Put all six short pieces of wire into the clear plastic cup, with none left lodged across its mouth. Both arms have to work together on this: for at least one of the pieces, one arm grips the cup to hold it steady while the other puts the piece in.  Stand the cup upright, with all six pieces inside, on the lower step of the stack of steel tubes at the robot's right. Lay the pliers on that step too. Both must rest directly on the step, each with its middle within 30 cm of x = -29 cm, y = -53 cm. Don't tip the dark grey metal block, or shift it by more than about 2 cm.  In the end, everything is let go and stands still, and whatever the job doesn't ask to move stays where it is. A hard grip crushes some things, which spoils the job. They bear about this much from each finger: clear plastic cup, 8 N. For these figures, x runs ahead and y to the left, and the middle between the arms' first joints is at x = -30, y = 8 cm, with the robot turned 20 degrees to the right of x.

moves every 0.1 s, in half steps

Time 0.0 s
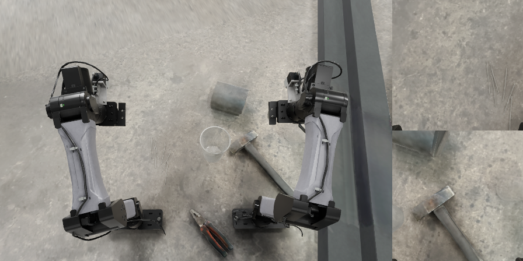C562 R572663354500590544600499502092 L432659351497588547600501503092

R480508482497496499500 L512526492503500501460
R459514465494492499500 L525552483504498499460
R456514460494490499500 L526550482507498500460
R451508449494490499500 L530538487516496502467
R451510442493492497500 L527538494521494503476
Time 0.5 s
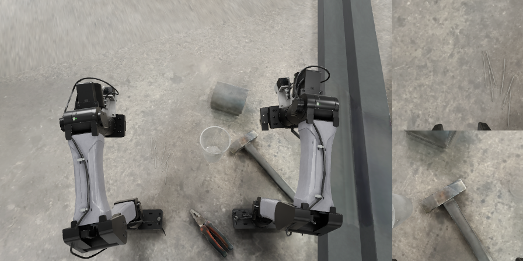C562 R564666350496591542600500510092 L436672346499590544600501502025

R441520431489490498500 L532554490520494501492
R461516442489496498500 L521532498517494500500
R466516443489498498500 L519528504519492499500
R462520441489496495500 L522536504522492500500
R448526431487492495500 L532558493519494499500
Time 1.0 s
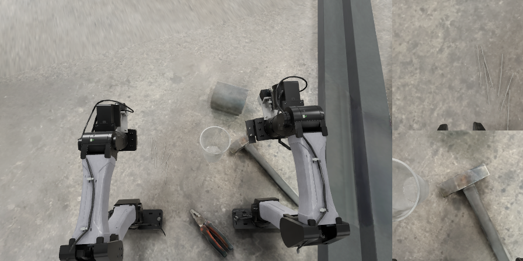C562 R552669341492593537598501519092 L443685341499588548600501502021

R466516443489496495500 L521534498517492500500
R470516445492500496500 L519528504519490499500
R467522445494500495500 L522536504521490498500
R452528436495494496500 L530556491519492499500
R472518451 L519534497518490498500
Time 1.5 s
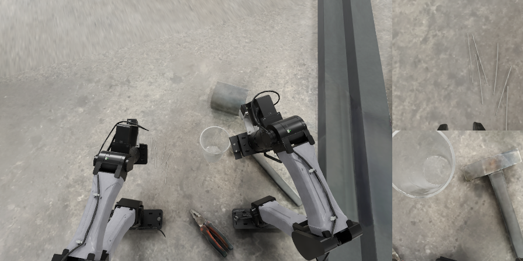C562 R542673332489594532596502528092 L448697337498586551600501501021

R474518457494502495500 L518530502519488499500
R468522459491500494500 L521536503521486498500
R454530449487494492500 L532556493518490498500
R474526462489500491500 L519534499517488496500
R477530462489502488500 L513526505518484495500
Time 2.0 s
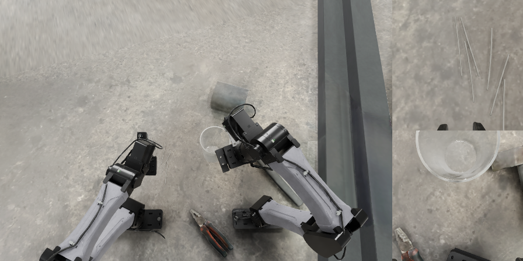C562 R531678323487596526593503536092 L454709333497584554600502501021

R474536457488502486500 L516526506521484495500
R463544445485496486500 L523540499519490497500
R465548444488496486500 L519534499517488496500
R469548444490496490500 L513524505518486495500
R469548446494496492500 L513518508518486495500
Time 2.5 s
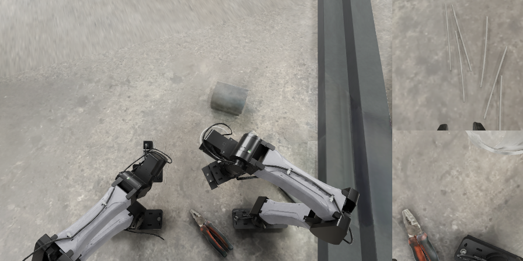C562 R522686311491598515589501545092 L459719330497581558600502502021

R471548447496496493500 L508508509515488494500
R472550444496496493500 L503496512514488495500
R475550445496496493500 L499488513511488495500
R480552441496494493500 L498490511509492496500
R483554439493494493500 L498492508506494498500
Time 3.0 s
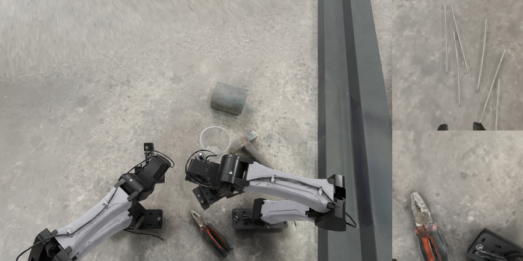C562 R516697299494599510585500553092 L460720331496579561600500506021

R485552435491494494500 L498492508507496500500
R490552432491494494500 L497492507506496501500
R494552427489492495500 L501494504
R497550427489492495500 L499496503
R499534452492498496500
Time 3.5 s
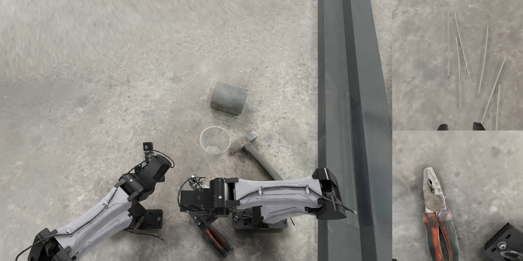C562 R513707285496600505579500561092 L459719331495577563600500508021

R499528460492500496500
R504526463494500495500
R508528458493496493500
R510526462494496492500
R508520473496500493500
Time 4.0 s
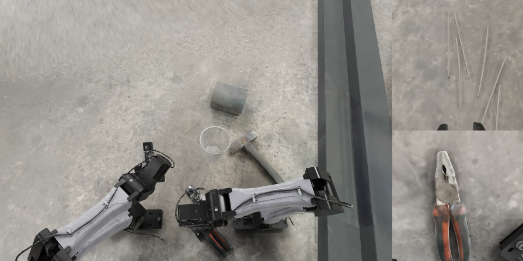C562 R512711279497600503577501564092 L459719331495577563600500508021

R511516478497500495500
R511516481497500495500
R513514479497498492500
R513514479497498492500
R514514481497498492500
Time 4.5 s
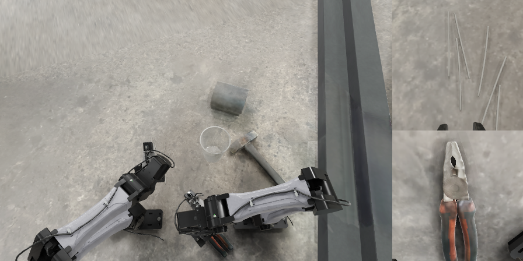C562 R512714276497600501576501565092 L459719331495577563600500508021

R515514483497498492500
R515512487497500492500
R516508492497500492500
R515506494499500491500
R517504496500500493500
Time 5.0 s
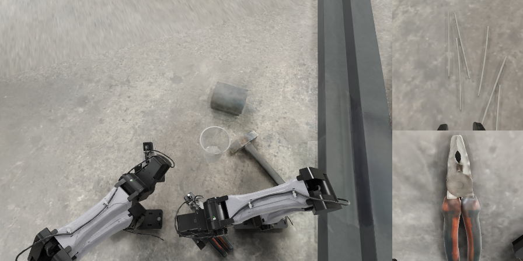C562 R512715274497600500576502565092 L459719331495577563600500508021

R515504497500500493500
R515504497500500493500
R515504497500500493500
R513504498500500493500
R512502499501500494500
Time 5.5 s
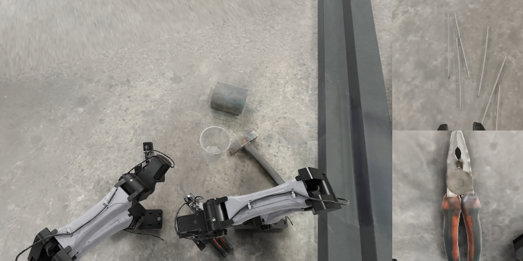C562 R512715273498600500576501565092 L459719332495577563600500508021

R511500502
R511500502
R508500502
R506500501
hold
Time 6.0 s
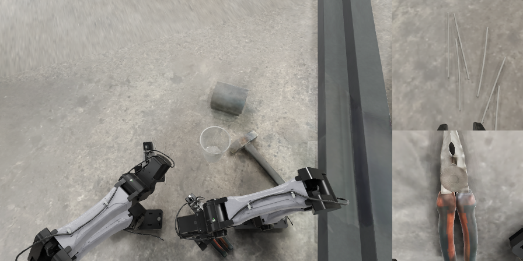C562 R514715274500600501576499565092 L459719332495577563600500508021

hold
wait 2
R491516497498496501500
R481536493498490501500
R481548493498488501500
R476552492499486506500
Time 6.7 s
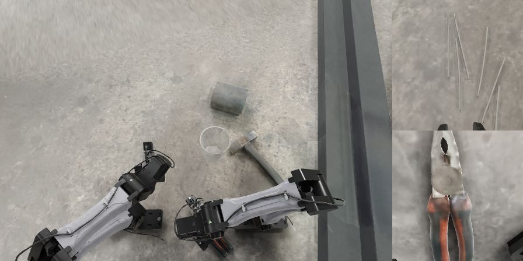C562 R515721274505600501574496567092 L459719332495577563600500508021

R476546492497488509500 L500520514
R476542492498490511500 L501538530
R475540495498494511500 L501552540
R475538495498494511500 L504560538
R475534495497496509500 L511548527503508493500
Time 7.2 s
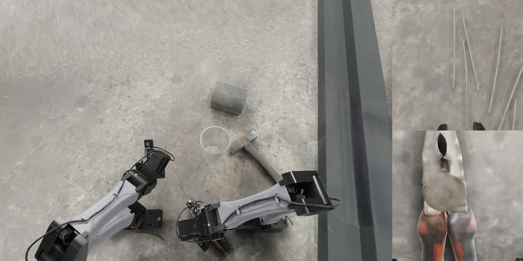C562 R516729273505600501573496569092 L458726336491579560599504510021

R475532495497496509500 L515538519506508491500
R476528497497496509500 L514534510506506491500
R478526496497496509500 L511534505504504492500
R481520496497496509500 L506534501504502495500
R482516498498496508500 L503532498504502495500
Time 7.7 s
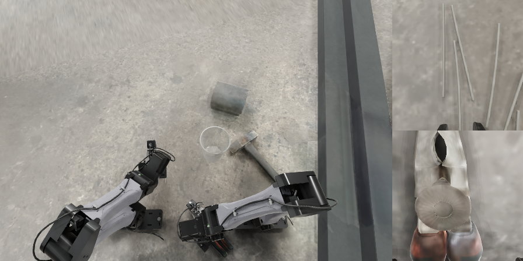C562 R516734273504600501572497569092 L459732338494578562600502508021

R484512498498496508500 L502528496
R483508500498496508500 L502528496
R482506498497496507500 L502528496
R482504498497496507500 L501530494
R482502498497496507500 L500522493
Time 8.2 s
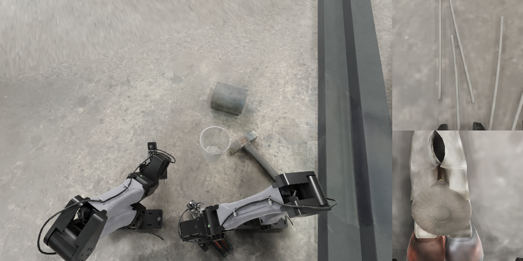C562 R516735273503600501572498569092 L459735339494578563600501508021

R482502498499498506460 L498516494
R484502498499498506460 L497514492
R490502500499498503460 L496516491
R494500502499500503460 L497516488
R496500501501500502460 L497516488
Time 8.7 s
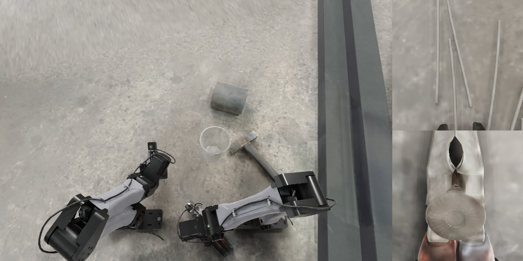C562 R515735273501600499571500571050 L460735340495576564600500508021

R496500501501500502460 L497514488
R496500501501500502460 L495514486494500499500
L495514486493500500486
L495514486492500503486
L495514486491502501494
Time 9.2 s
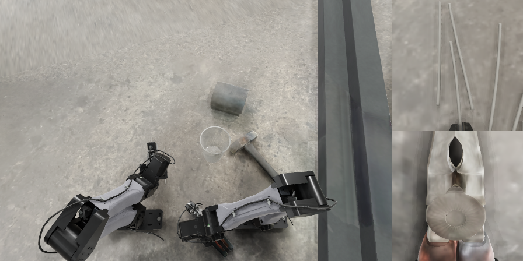C562 R515735273501600499571500571050 L459735340495575566600500508004

L497514485491502501500
L497514485491502501500
L497514485491502501500
L498514487491502501496
L498512487493502500500
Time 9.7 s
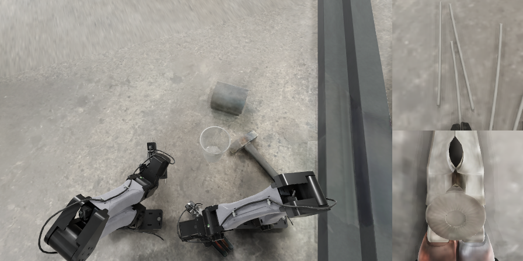C562 R515735273501600499571500571050 L459735340495575566600500508002

L499512488493502500500
L499512488493502500500
L499510488493502500500
L499510488493502500499
L499510488493502500499
L499510488493502500499
L499512488493502500499
L499512488493502500499
L499510488493502500499
L499510488493502500499
L499512488493502500499
L499512488493502500499
L499512488493502500499
R499466503500506500490 L500490493493502500499
R499432503502510499490 L499470498493502500499
R497388507501516502490 L498446504494502502499
R499352513501522502490 L500424517
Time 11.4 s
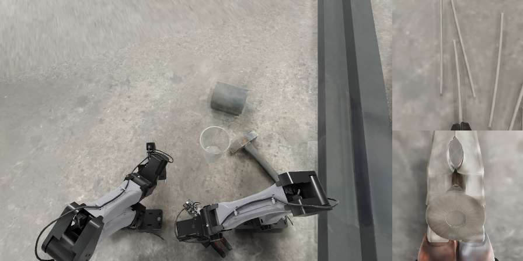C562 R512727272499600499573501569050 L459734338496579561600499507002

R511358531502522499490 L502420525
R527380547503522491490 L500422529508500502499
R541404557503522486490 L499432527508498502499
R542432541503514486490 L499442527511498502499
R535430544502510492490 L503448529514498500499
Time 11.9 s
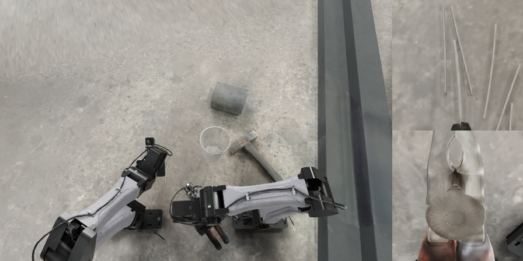C562 R511709280500600499582500558050 L459728338496582557600501506002

R532426551502508496490 L503454529517498500499
R525412565503510498490 L505452533517498500499
R524428546 L505452535519498499499
R534436550503504498490 L505452535519498499499
R542444558503504498490 L504456531518496498499
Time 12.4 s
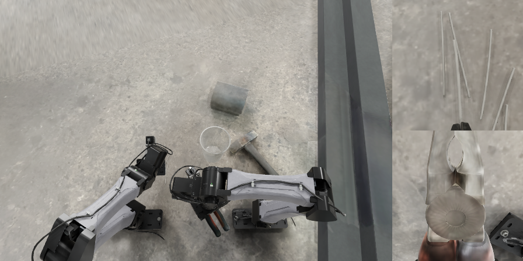C562 R511700290500600499586500551050 L459725339497581559600500505002

R543436575503510498490 L500468524514496500499
R535444551 L497482517510496500499
R541454550504502502490 L495490511506496501499
R551466557504502499490 L498492508
R558466574506508501490 L500494507
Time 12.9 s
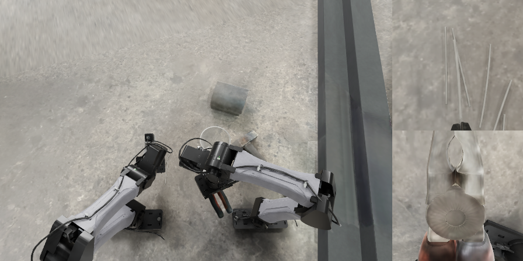C562 R515695302500600500590500544050 L459722341495579561600500507002

R546466551505502504490 L502496506
R547466545507498503490 L502498503
R556468547506500501490
R568468560506506501490
R552468542506502501490
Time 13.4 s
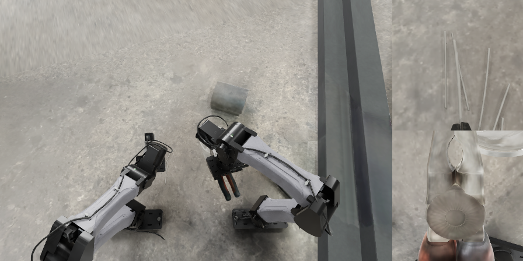C562 R525694317500600500594500535050 L459721342496578563600500507002

R555470535507498500490 L516488492500504500499
R563472532507498500490 L530474484500506500499
R578472544506506498490 L539464476500508500499
R561472529506502498490 L524478474
R562472521506500498490 L520478465493500504499
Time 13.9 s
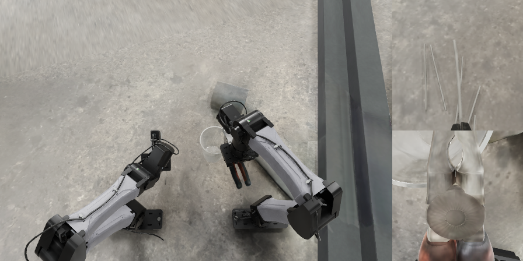C562 R535694326501600501595499530050 L466714341501575566600498501002

R569472521506500498490 L525476459492502506499
R587474525506506498490 L540462456492506506499
R565474514 L519478463492500506499
R564474505504500499490 L513484462491498508499
R570474503503500498490 L515482458491500511499
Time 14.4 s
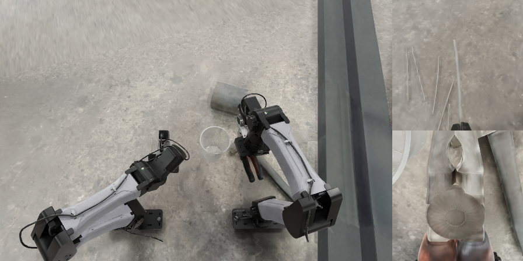C562 R549694332502600501597498524050 L476705337506574566600496495002

R588474505502506499490 L532468454492504510499
R562474499 L515478465494500509499
R560474493502500499490 L511482466493498512499
R566476487499500498490 L511480463493500514499
R586476485499506498490 L530466458495504513499
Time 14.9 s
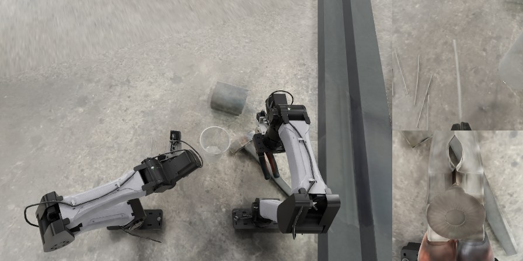C562 R564694333502600501599498516050 L486696332511575566599496489002

R562478485 L512478468495502511499
R558482482499498498490 L506480469496500512499
R563486479499500498490 L509480467496500515499
R581488477500506500490 L527466462497506514499
R560488481 L513480472497502514499
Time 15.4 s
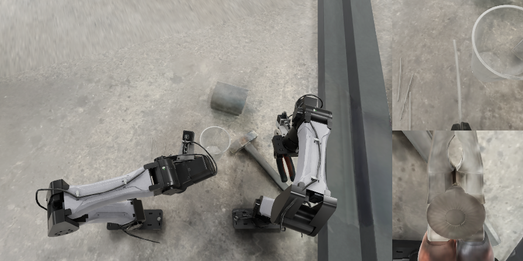C562 R579694330502600499600498508050 L497687327516574565598494483002

R555490482503500498490 L500486476497500514499
R560494481505500497490 L500486476498500516499
R576500477505506497490 L511478471498504516499
R556500483 L504486478500502514499
R553504479503500498490 L495494482498500516499
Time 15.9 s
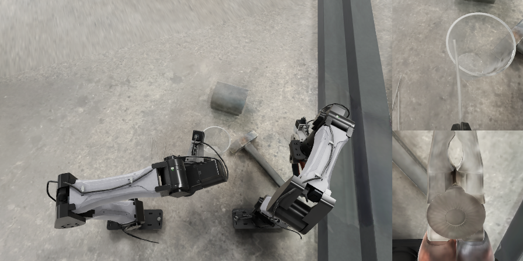C562 R592695326503600499600497502050 L503680323519574565598493480002

R557504471503500498490 L490498482500500517499
R570508457502506499490 L498492479498502516499
R551506468 L494498485500502514499
R545508467502502499490 L485506488500500514499
R547508459503502498490 L478514493498498516499
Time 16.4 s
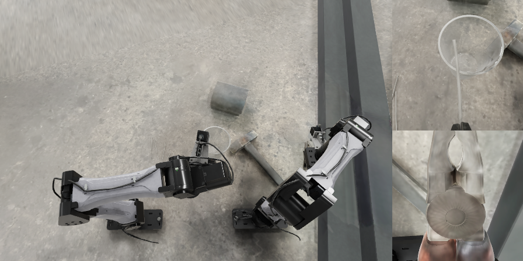C562 R604698320504600499600496496050 L506677322519574565597493478002

R558510446503508498490 L478514493498498516499
R542506459 L479514495500498514499
R538506460503502498490 L479514495500498514499
R538506453503502498490 L482512495499500513499
R547510437502506499490 L485510496500500510499
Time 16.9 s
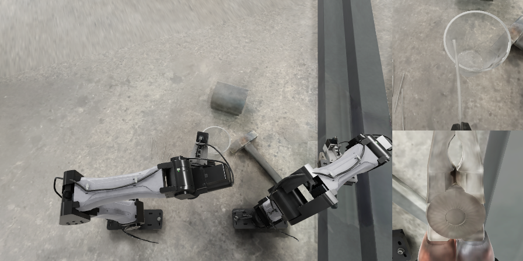C562 R614700309504600498599496488050 L504678321516575565598498479002

R532506454 L491506497500500507499
R529506454503502498490 L494504499
R529506447503502498490
R534508433503506498490
R523506453
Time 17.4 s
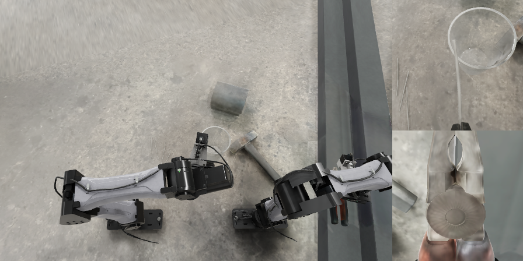C562 R622703296504600498598495481050 L503678321514575565598500479002

R519504463503500498490
R514500467503500498490
R514502464504504499490
R512500465
R510498479
